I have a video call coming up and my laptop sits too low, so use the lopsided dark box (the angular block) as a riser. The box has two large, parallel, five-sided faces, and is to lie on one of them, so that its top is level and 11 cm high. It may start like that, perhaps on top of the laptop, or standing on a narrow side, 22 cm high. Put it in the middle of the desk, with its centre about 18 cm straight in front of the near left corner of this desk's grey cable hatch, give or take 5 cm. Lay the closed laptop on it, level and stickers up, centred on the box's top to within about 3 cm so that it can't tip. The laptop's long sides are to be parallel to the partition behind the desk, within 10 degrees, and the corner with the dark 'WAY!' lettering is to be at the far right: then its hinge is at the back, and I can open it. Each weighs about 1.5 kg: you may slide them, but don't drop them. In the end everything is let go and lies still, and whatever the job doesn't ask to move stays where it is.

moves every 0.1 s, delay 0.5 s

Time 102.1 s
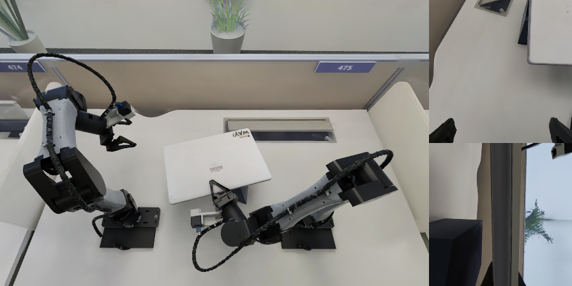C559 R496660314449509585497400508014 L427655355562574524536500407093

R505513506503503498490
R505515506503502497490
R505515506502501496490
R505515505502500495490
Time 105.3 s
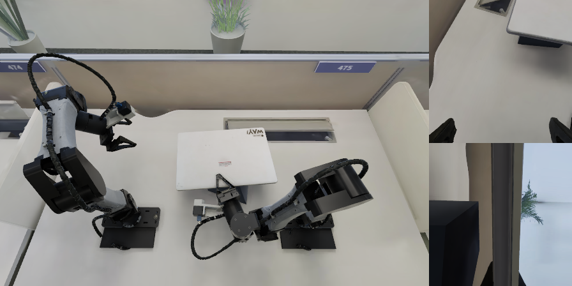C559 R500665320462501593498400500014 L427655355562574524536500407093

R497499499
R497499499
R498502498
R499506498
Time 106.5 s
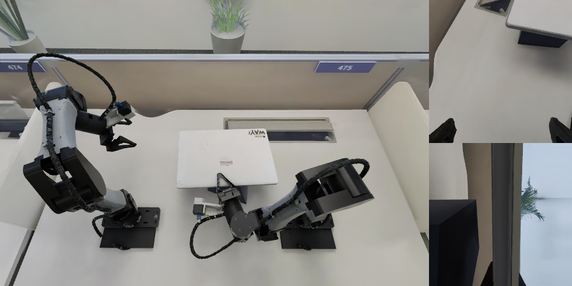C559 R501664321464501593502400501014 L427655355562574524536500407093

R506523499502499496490
R506523499502499496490
R507520499501499496490
R507517499501498496490
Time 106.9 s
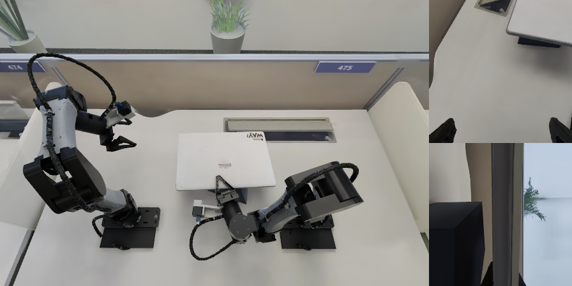C559 R500668320464501593502400502014 L427655355562574524536500407093

R506516499501498496490
R505519499501497495490
R505520499502497494514
R505519499502497494500
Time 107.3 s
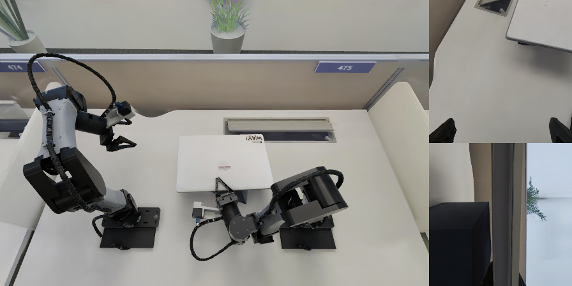C559 R500672320465500594503400501015 L427655355562574524536500407093

R505518499501497495500
R505518500500497497491
R505517497500496499494
R505518495500496498500
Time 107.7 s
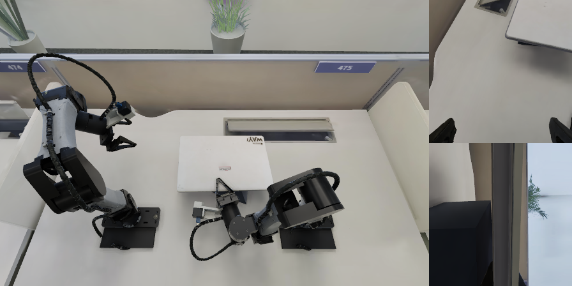C559 R500673320465500594503400502015 L427655355562574524536500407093

R505518493500495498500
R505519491500493498500
R504519491500492498510
R503519491499491498510
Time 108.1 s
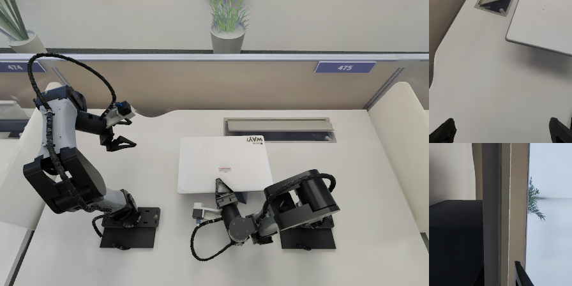C559 R500674320465500594500400500021 L427655355562574524536500407093

R501520490499489498512
R501522490499488496508
R500524488500487494512
R500526487501485492508
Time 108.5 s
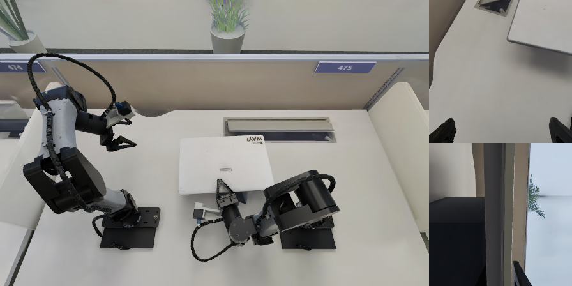C559 R502674319467500594500400500027 L427655355562574524536500407093

R499525486500484492509
R500523487500485493506
R503524487500486491507
R505526486501485489500
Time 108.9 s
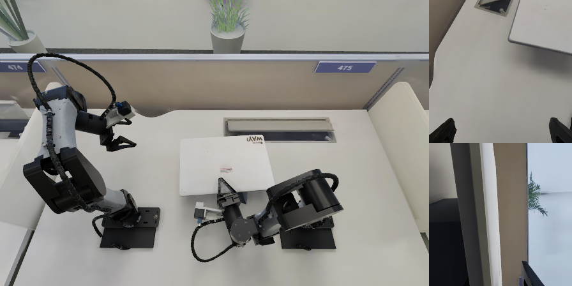C559 R502673319466500594505400502043 L427655355562574524536500407093

R506525481501483488500
R506526479501482488500
R506524476501480487500
R505523476500480487500
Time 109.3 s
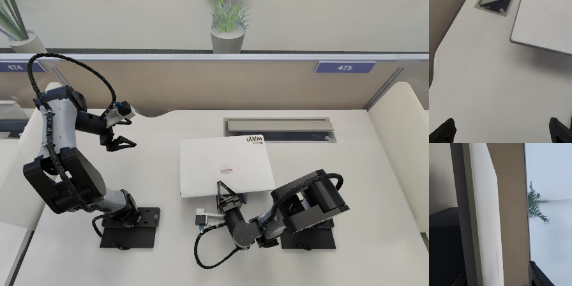C559 R501673315457501590507400504053 L427655355562574524536500407093

R505524480500483488500
R506526484501485487500
R507533488503487484500
R508533489504488484500
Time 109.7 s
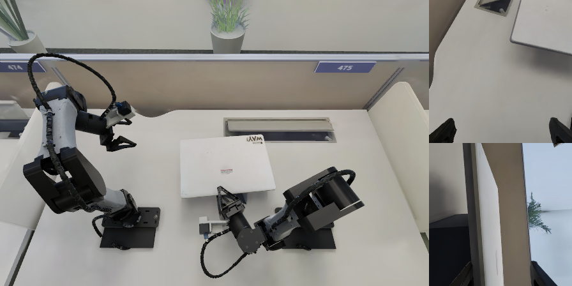C559 R501672309447502585505400506056 L427655355562574524536500407093

R508532490503488485500
R508534494504491485500
R508535494504491485500
R508536494504490485500
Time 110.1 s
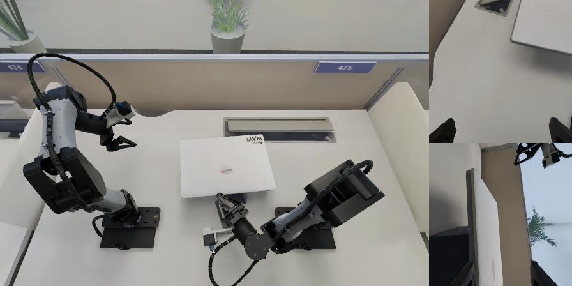C559 R500669302436504577506401510056 L427655355562574524536500407093

R508535492503489486500
R509534493503491486500
R509536497503493486500
R509536500504494486500
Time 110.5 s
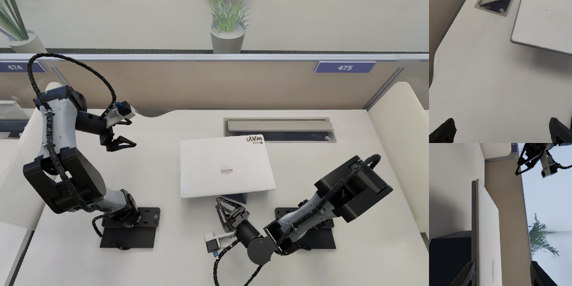C559 R500668300432505573504401511056 L427655355562574524536500407093

R508535501504495487500
R508534501504495488500
R508534501504495488500
R508531501504496489500
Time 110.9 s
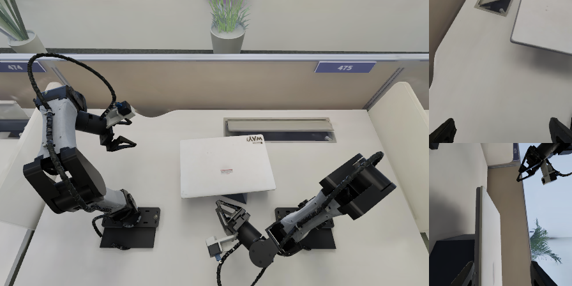C559 R500668297428507569502401512056 L427655355562574524536500407093

R506523500503497491500
R503513500502499495500
R502506501
R501503501
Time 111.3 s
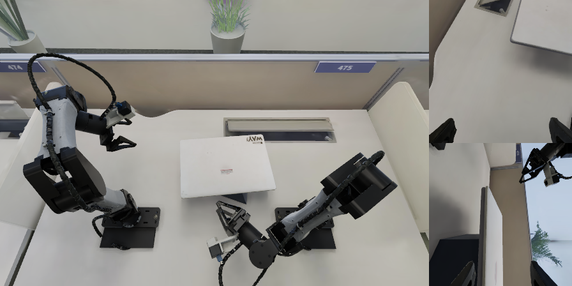C559 R501672297427510567496401510056 L427655355562574524536500407093

hold
hold
hold
hold
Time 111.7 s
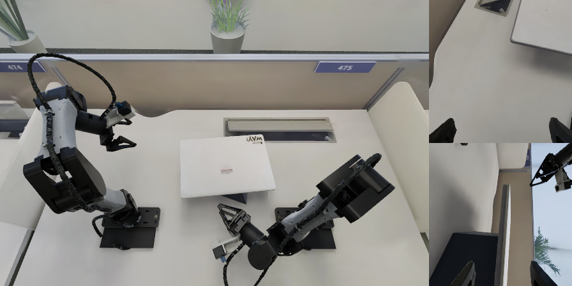C559 R502677297426513566490401509056 L427655355562574524536500407093

hold
hold
hold
hold
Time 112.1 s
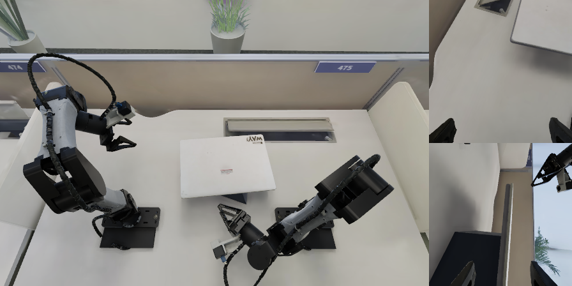C559 R502677297426513566490401508056 L427655355562574524536500407093

hold
hold
hold
hold
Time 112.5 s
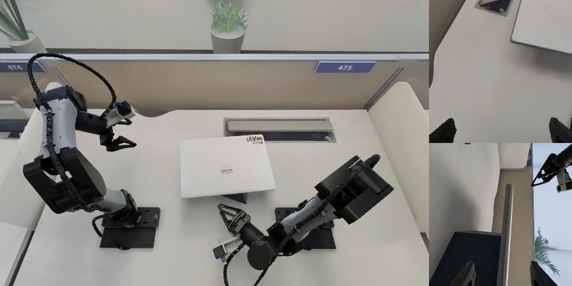C559 R502677297426513566490401508056 L427655355562574524536500407093

hold
hold
hold
hold
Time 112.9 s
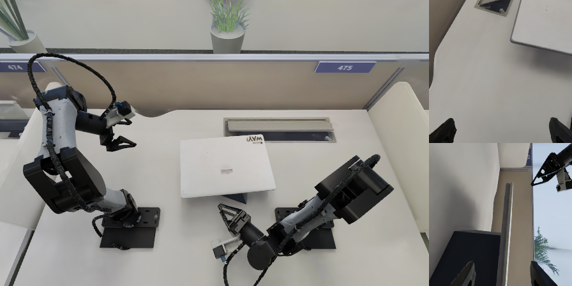C559 R502677297426513566490401508056 L427655355562574524536500407093

done
